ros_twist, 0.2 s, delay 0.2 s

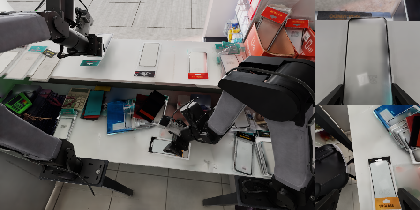R 169 11 157, -4 68 -73, 96 -17 -21, 91. L 412 322 403, 61 -4 -79, -1 -100 4, 74. Camera -71 0 804, 53 10 -84, 12 -99 -5

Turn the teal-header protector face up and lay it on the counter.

right_twist: {linear: {x: 0.006, y: -0.018, z: -0.091}, angular: {x: -0.12, y: -0.11, z: 0.13}}
right_gripper: {position: 0.092}
left_twist: {linear: {x: -0.003, y: 0.004, z: -0.016}, angular: {x: 0.00, y: 0.00, z: 0.00}}
left_gripper: {position: 0.069}
